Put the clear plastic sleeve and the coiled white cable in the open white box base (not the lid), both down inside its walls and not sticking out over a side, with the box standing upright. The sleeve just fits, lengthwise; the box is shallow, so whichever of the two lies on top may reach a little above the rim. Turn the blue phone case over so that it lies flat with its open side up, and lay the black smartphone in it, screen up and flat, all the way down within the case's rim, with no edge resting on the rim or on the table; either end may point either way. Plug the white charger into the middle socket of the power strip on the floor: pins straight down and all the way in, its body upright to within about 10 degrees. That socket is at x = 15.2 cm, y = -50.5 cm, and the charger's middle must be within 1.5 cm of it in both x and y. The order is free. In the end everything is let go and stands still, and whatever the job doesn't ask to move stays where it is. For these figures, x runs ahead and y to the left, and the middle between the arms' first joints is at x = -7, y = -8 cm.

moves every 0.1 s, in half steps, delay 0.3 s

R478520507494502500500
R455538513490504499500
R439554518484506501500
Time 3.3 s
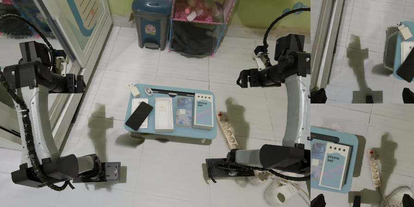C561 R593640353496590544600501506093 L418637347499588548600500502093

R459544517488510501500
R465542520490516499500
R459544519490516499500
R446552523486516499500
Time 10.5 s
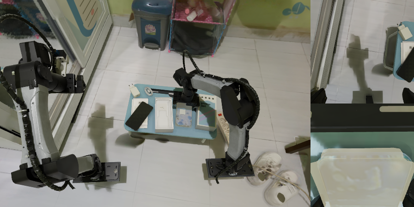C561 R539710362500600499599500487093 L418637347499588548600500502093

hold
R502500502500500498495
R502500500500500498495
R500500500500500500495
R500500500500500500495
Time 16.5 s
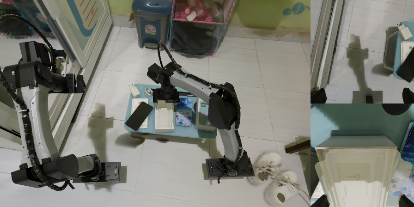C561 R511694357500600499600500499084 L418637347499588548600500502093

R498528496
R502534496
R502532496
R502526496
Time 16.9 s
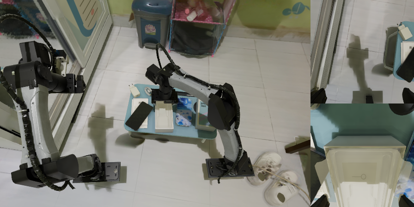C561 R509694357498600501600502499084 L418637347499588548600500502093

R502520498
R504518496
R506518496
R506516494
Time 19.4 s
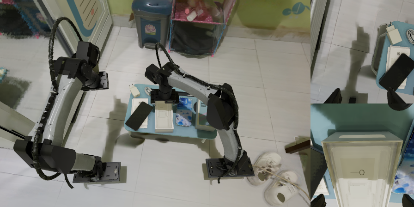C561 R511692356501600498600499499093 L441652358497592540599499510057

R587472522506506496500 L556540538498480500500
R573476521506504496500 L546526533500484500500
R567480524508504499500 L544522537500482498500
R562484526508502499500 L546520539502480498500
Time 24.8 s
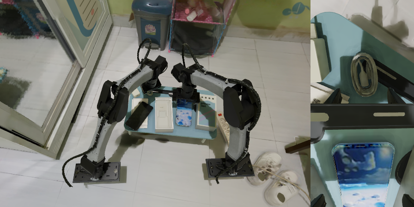C561 R538702363505600500599495487093 L490705386489597521590501543057

R500526506 L497524510
R502530504 L497528508
R504530502 L497526510
R504528502 L497522510
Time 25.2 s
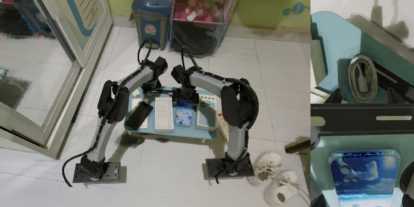C561 R538706364505600501599495487093 L490706387489597521590501543057

R504524504 L497516510
R502520504 L497514510
R502516502 L496512508
R504514500 L496512506
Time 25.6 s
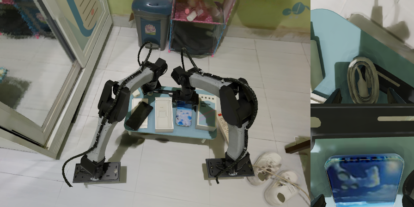C561 R538708364505600501599495487093 L490708387489597521590501543057

R504514500 L498508502
R504514500 L502504500
R502512498 L504500498
R500508498 L504500498
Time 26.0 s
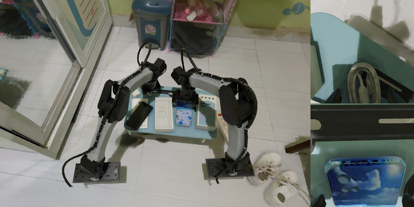C561 R538709365505600501599496487093 L489710388489597521590501543057

L504500498
hold
hold
hold
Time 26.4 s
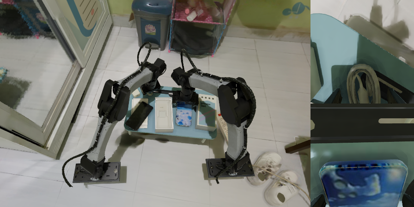C561 R539711364505600500599495487093 L490710388489597521591501542057

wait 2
R500500500500500500480 L502498500500500500469
R500500500500500500480 L502496500500500500469
R500500500500500500488 L500496500502500500484
R500500500500500500490 L502496500502500498490
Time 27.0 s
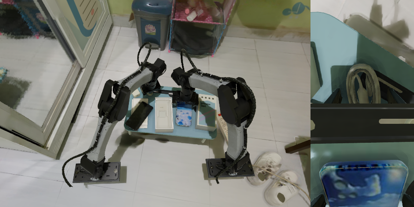C561 R539711364505600500599495488084 L490711388490597521591501542042

R500500500500500500490 L502496500502500498490
R500500500500500500490 L502496500502500498490
R500472500 L502472500
R500444500 L500448500
R500398500 L500404500
R498360502 L502364502
R516354499503500510490 L505372478502508500490
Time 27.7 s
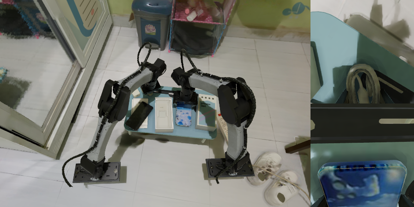C561 R539710364506600499599494488084 L490710388489597520591501542037

R535364492505500520490 L501404446498518502490
R543396485503502520490 L492448431492518507490
R545418491504500530490 L505462420494528506490
R543436493505498540490 L519464421500534500490
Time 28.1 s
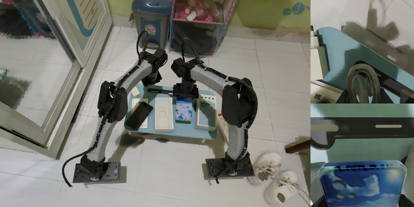C561 R539693367502600501599498487084 L491694389492597524591498541037

R529454492506496534490 L514470439502528498490
R512454501512496537490 L529464448508530495490
R494454506515494541490 L537466448510532493490
R488458503513494541490 L533474448508528495490
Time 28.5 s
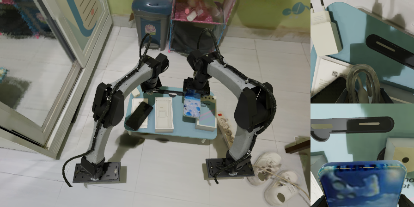C561 R548686366491600500598509483084 L491693376490598518595504530037

R490454507515496541490 L544472441506532494490
R485454511517496543490 L552474443508532493490
R479454509517496543490 L552476439506532494490
R479452509519496543490 L554478433506534494490
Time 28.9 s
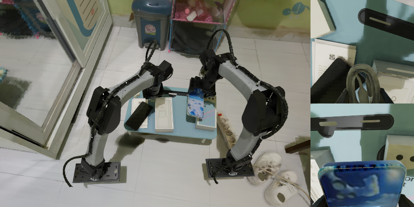C561 R551684365475597501595524483084 L495692366493598520599504515037

R479450511519498545490 L556480433506534494490
R479450511519498545490 L552482435504532494490
R479446513521498551490 L541506455504524492490
R479442513523498556490 L528528472504516492490
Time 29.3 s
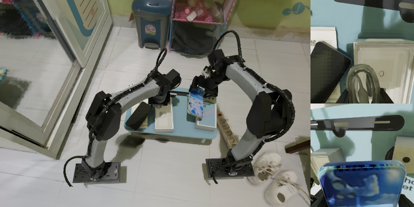C561 R551682366459591504590541482084 L504692356497598521600504498037

R479438513524498560490 L513538489504508494490
R477434515526496562490 L512532503506504492490
R475430514528496564490 L513516509509504491490
R475428514528496564490 L511508509506502492490
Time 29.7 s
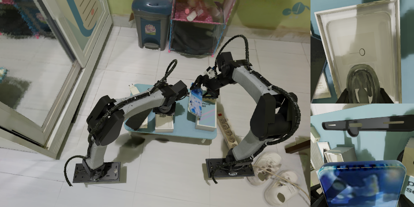C561 R550681366441581508578559481083 L509697346499598520599504485037

R469430512528496558490 L509498509506502494514
R465430514527496552490 L508494506504502496512
R465434512523496544490 L506464506504502496508
R469436512522498537490 L502434504
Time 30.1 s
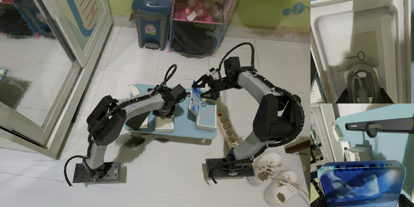C561 R549678368421560515558580483083 L509701347501598521599502485039

R473440508520498533490 L502406504
R478442507518498527490 L502410502
R476442506518498527490 L494416502501502484500
R472442504518498529490 L488422501498500470500
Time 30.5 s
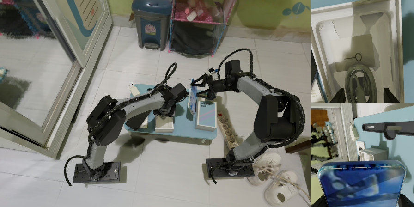C561 R546677369413546518544588486083 L511696348502597522599501485048

R470444502518498533490 L492428505495500456500
R470440504520496533490 L495436516495498446500
R468438506522496533490 L507446518498500442540
R469434508524494532490 L517452517498502440540
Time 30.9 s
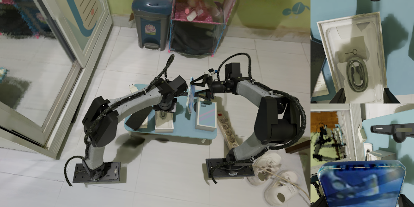C561 R544676369410538521535592486083 L510686348512597521599491486048

R470434506522494531490 L523448519500504436526
R472432506524494530490 L525442522502504434507
R474438502522494527490 L525436524504504432500
R476444502520494525490 L527432524504504432500
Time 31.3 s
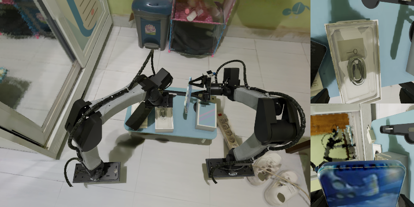C561 R541676370407527523525596486083 L508683350532593517595470490088

R478450503519494523490 L529430524504502430500
R478454501517494521490 L531430524504502430500
R480454499517494519490 L533430524504502430500
R482454497519494517490 L537428524505502428500
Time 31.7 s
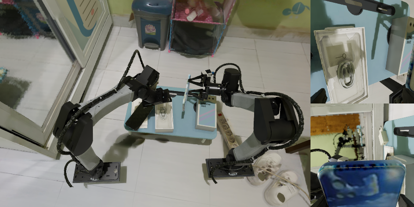C561 R538672371405516525514599490083 L508680353555582516583445493093

R486458497517494513490 L541428525507502428500
R486462495517494511490 L543426525507500428500
R488464493515494509490 L547424525509500426500
R491470491514494507490 L548428529509500426500
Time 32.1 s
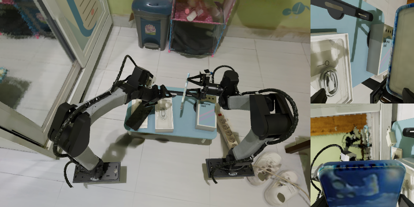C561 R537671371404508526506599492083 L510678356575564515565424499093

R493474492512494505490 L544436529508500432500
R493476492512494503490 L538444526508502438500
R492482494510496503490 L531440522509502446500
R494486496506498500490 L519438515513502459500
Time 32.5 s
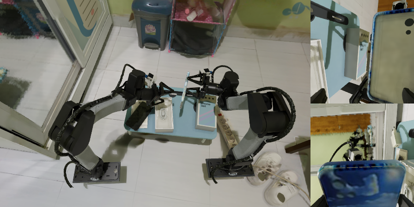C561 R536669372403504526503600495083 L517675359591537516537407503093

R498490498 L515442511512502463500
R500494500 L516448507510502465500
R502494500 L518462507508502464500
R502494500 L518468505506502464500
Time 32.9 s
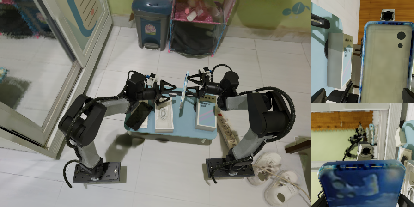C561 R535667371403502524502600498083 L521671362596519518519402503093

R502494500 L512466501508502470500
R502494500 L506462496510502477500
L503460492511502485500
L503466492511502489500
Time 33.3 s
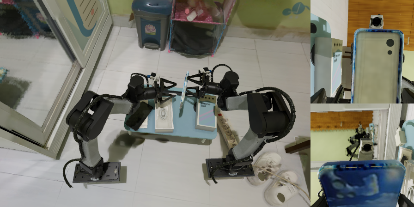C561 R535667371403502524502600497083 L523671365598507520506400506093

L503476492508502493500
L503478490508502493500
L503482492506502494500
L500486494506502496500
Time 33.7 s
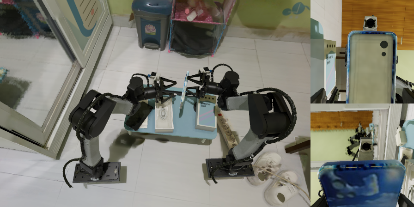C561 R535666371403503524502600498083 L523669365598503520502400504093

L500490498
L498494498
L498496498
hold
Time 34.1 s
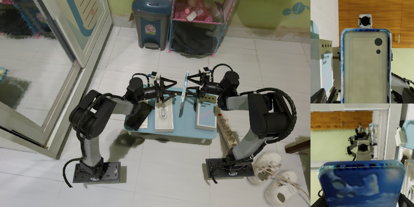C561 R535667371403503524502600498083 L523667364598500519500400502093

hold
hold
hold
L514496497
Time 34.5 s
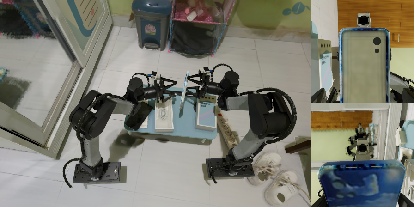C561 R535667371403503524502600498083 L523667364598499519499400501093

L526496496502502502500
L528496496
L530496500
L528496506502498504500
L525498510
L521500511
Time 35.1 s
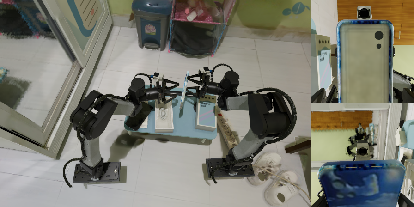C561 R535667371403503524502600498083 L526667361599500515500400501093

L519502511
L521502511
L523502510
L521504509
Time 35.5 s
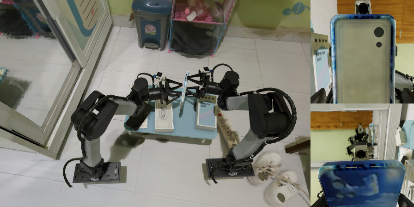C561 R535666371403503524502600498083 L529666360599501515501400500093

L515508513
L509508515
L507510516
L507510514
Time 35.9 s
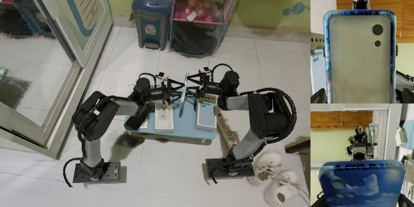C561 R535666371403503524502600498083 L531665359599500514500400499093

L507510514
L507510512
L505510508
L504508504
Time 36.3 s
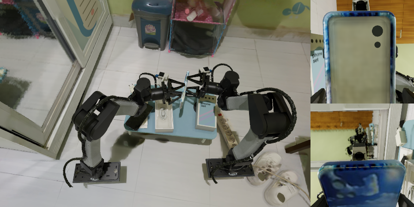C561 R535666371403503524502600498083 L532665360599501516501400499093

L502504500
hold
hold
hold
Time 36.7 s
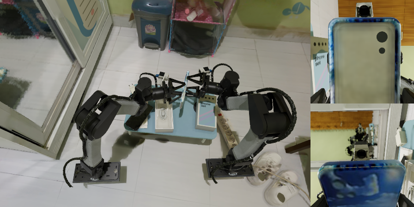C561 R535666371403503524502600498083 L532667362599502517502400500093

L500498500500500500479
L500498500500500500479
L500500498500500500489
L498502498500500500490
L498502498500500500490
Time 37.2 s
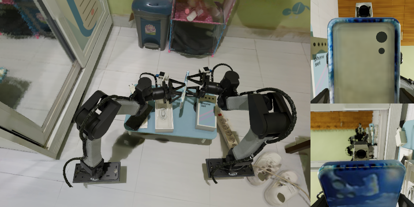C561 R535666371403503524502600498083 L532666362599501517502400499083

L498502500500500500490
hold
hold
R500502500500500500514
R500502500500500500511
R500502500500500500509
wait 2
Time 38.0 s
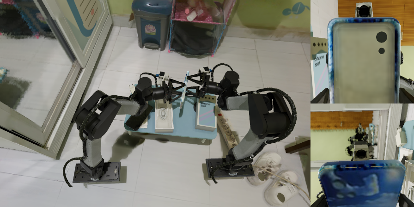C561 R535666371403502524502600499089 L532666362599501517502400499083

hold
R528504498498506496500
R559504494497512490500
R563504492497512488500
R563512494495518480500 L500506502501498516490
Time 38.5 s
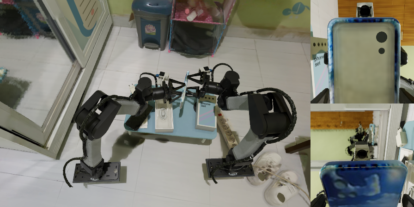C561 R535666371403502524502600499093 L532666362599501517502400499083

R550526495490524473500 L500508504502496532490
R554532497488526463500 L500508506503492544490
R560528502491528455500 L499486508509492549490
R563530494489518447500 L500482506513492551490
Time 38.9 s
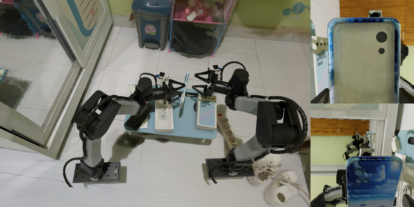C561 R544663371406507533508600501093 L532669361598506517506400501083

R561540480486510443500 L498496506509490555490
R558546464482500441500 L492512503506490559490
R555550449480492439500 L488518501504488560490
R552546441480488441500 L484512501504488560490
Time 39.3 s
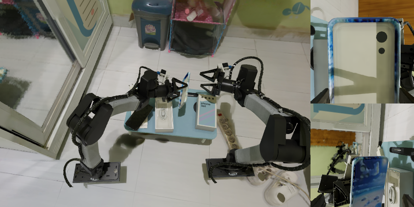C561 R553661372414525545528596500093 L533669363594527521528404498083

R552542439482486441500 L482508501504488560490
R552542439480484441500 L482510503504488560490
R554538441480484441500 L480524503504488562490
R556534443480484441500 L480544503502488566490
